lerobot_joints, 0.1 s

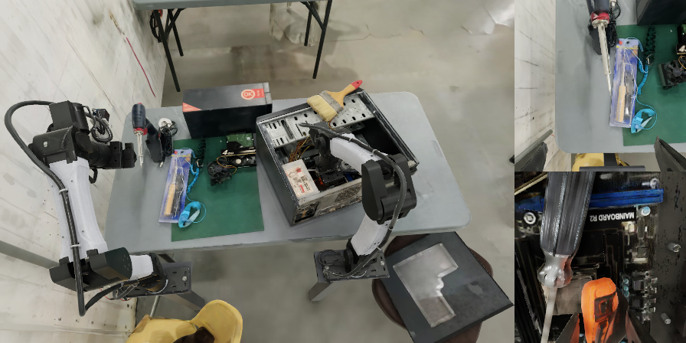R joints 13 99 65 -56 10 91, 296 -273 54, 4 -17 -99, -98 -20 0, 37. L joints 13 77 98 -85 7 12, 268 355 307, 46 -1 -89, -1 -100 0, 92. Camera -187 -2 979, 50 -3 -87, -7 -100 -1
{"right_j1.pos": 12.7, "right_j2.pos": 98.7, "right_j3.pos": 64.6, "right_j4.pos": -56.5, "right_j5.pos": 10.5, "right_j6.pos": 91.2, "right_grip.pos": 40, "left_j1.pos": 12.9, "left_j2.pos": 76.7, "left_j3.pos": 98.2, "left_j4.pos": -85.4, "left_j5.pos": 6.7, "left_j6.pos": 12.3, "left_grip.pos": 100}

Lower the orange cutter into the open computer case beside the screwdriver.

{"right_j1.pos": 12.6, "right_j2.pos": 99.7, "right_j3.pos": 64.3, "right_j4.pos": -56.8, "right_j5.pos": 10.4, "right_j6.pos": 92.1, "right_grip.pos": 0, "left_j1.pos": 12.9, "left_j2.pos": 76.7, "left_j3.pos": 98.2, "left_j4.pos": -85.4, "left_j5.pos": 6.7, "left_j6.pos": 12.3, "left_grip.pos": 100}
